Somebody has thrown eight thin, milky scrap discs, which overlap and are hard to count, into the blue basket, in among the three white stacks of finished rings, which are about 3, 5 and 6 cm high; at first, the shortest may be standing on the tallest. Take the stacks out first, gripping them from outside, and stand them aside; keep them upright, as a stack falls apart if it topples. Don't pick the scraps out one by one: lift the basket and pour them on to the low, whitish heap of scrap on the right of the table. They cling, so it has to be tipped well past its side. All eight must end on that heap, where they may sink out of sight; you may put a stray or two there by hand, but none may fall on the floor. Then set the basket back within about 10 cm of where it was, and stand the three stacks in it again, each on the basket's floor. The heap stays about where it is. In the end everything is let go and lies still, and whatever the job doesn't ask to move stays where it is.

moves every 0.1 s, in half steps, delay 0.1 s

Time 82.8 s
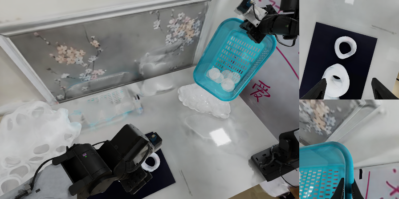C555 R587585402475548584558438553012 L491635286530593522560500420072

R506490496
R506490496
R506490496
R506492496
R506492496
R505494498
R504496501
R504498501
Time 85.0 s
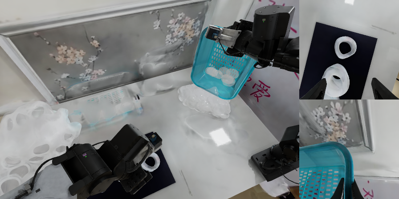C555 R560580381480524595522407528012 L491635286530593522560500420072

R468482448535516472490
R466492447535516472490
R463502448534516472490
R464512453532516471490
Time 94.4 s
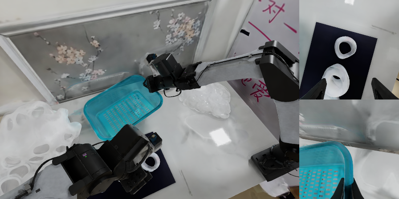C555 R494643378440564548577532555012 L491635286530593522560500420072

R489500502497504509490
R489500502497504509490
R489500502497504509490
R489500502497504509490
R489500502497504509490
R490500503497504509490
R490500503497504509490
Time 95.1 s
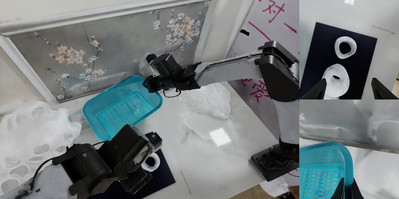C555 R493644378439563548577533555012 L491635286530593522560500420072

R490500503497502509490
R493498502497502508490
R493500502495502507490
R496500501495502507490
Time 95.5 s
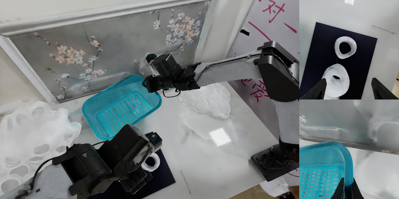C555 R493643378439563548577533555012 L491635286530593522560500420072

R495502502495502507490
R496502501496502505490
R496500501496502505490
R496502501496502505490
R495502502496502505490
R496502501496502505490
R496500501496502505490
R495500502496502505490
R495500502496502505490
R496500501496502505490
R496500501496502505490
R496502501496502505490
R496504501496502505506 L516520514
R496508501496502505500 L530542530
R496508501496502505500 L531542532
R496512501496502505500 L540542542
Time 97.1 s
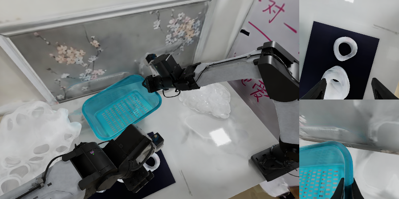C555 R493644378439563548577533554012 L492641288527594519560500420073

R496512501496502505500 L548536549507498492500
R496510501495502507500 L543526545507500492500
R497512501495502507500 L540536542507500492500
R497516501496502505500 L539542540507500492500
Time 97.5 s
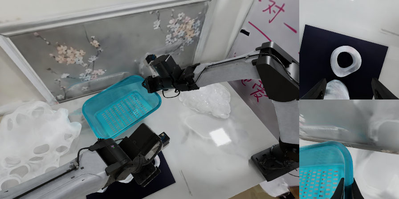C555 R492644378438562548577534554012 L497649292527594520560500420073

R498520499496502505500 L533552533507500492500
R501524498496502505500 L525560526506500494500
R503526499 L515542518506500494500
R503528497 L507532511
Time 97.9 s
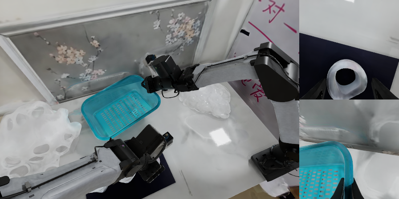C555 R491645379437561549576535555012 L501657296529593521560500420073

R506528496496502501535 L502518505503500497495
R508528496494502500535 L501512504501500498495
R510530495494502498522 L497510501500500500492
R511534493493502495500 L494512498499500502492
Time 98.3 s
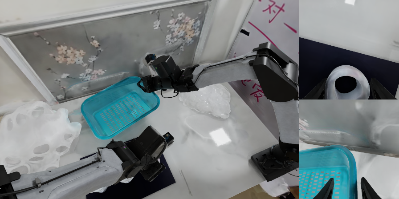C555 R490644379436559549575537555046 L502658297530593523560500420066

R513536492494500494500 L494512498499500502492
R513538492492500493500 L494512498499500502492
R513538492492500493500 L494512498499500502492
R513538492494500494500 L494512498499500502492
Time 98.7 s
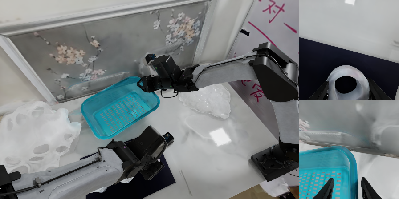C555 R490643379435558549575537555047 L502658297530593523560500420054

R515538493494502494500 L494510498500500500492
R515538493494502494500 L494510498497500501492
R515540493492502493500 L494508498497500501492
R516540491492500493500 L494508498497500501492
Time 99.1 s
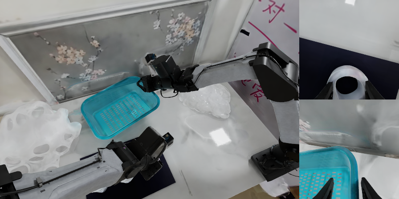C555 R490643379435558549575537555047 L502659297530593523560500420044

R516540491492500493500 L494506498499500502492
R516540491493500491500 L494506498499500502495
R516540491493500491500 L494506498499500502495
R544504484493502491500 L494460498499500502506
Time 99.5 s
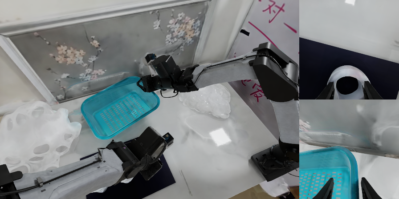C555 R490643379435558549575538555047 L502659297530593523560500420043

R571466475493502491500 L494416498
R608442473493500491500 L494372498
R627412484 L499338502
R614428496 L496376499
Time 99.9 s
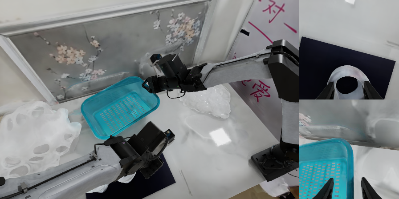C555 R500635374435560547575538555047 L503645297530592523560500420043

R595468502498502495500 L486434491
R570510493493500489500 L479486482494500506500
R560532488492498487500 L483496488494500506500
R552524487492496487500 L491492495
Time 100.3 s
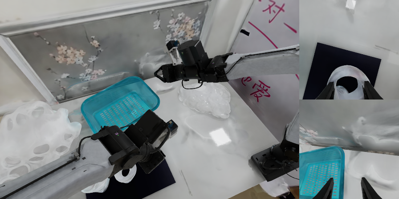C555 R510628376435558549575539553047 L502638297530593523560500420043

R548510490495496492500 L494490498
R544502495496498492500 L496488499
R545506493496500492500 L497488501
R543510492496500492500 L497488501
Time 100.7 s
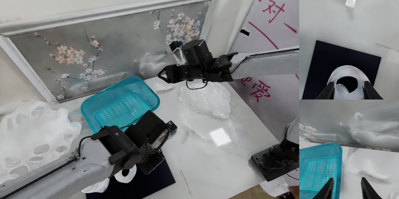C555 R513626376435558549575539554047 L502639296529593522560500420043

R543514492495500492500 L497488501
R539514493495500492500 L497488501
R532516493496498492500 L497488501
R529518491496498492500 L497488501
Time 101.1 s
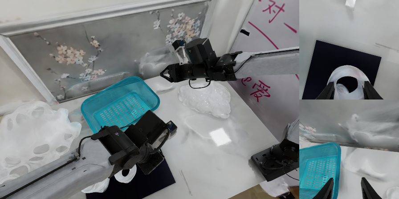C555 R515625376435559549575539554047 L502639296529593522560500420043

R528520493496498492500 L497488501
R527516495496500492500 L499488502
R527516495496500492500 L499486502
R525516494496500492500 L499486502
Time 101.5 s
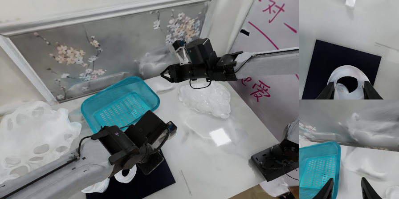C555 R515626376435559548575538554047 L501639296529593521560500420043

R525516494496500492500 L499486502
R525516494496500494500 L499486502
R525516494496500494500 L501486504
R525516494496500494500 L501486504
R525516494496502492500 L501486504
R527516495496502492500 L502486505
R523512495496500494500 L502486505
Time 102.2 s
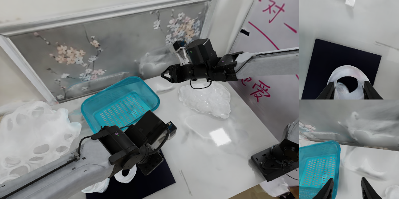C555 R516626376435560548575538554047 L501639296528594521560500420043

R518510496498500495500 L502486505
R518510496498500495500 L502486505
R517512495498500495500 L502486505
R517512495498500495500 L502486505
R517512495498500495500 L502486505
R517512495498500495500 L502486505
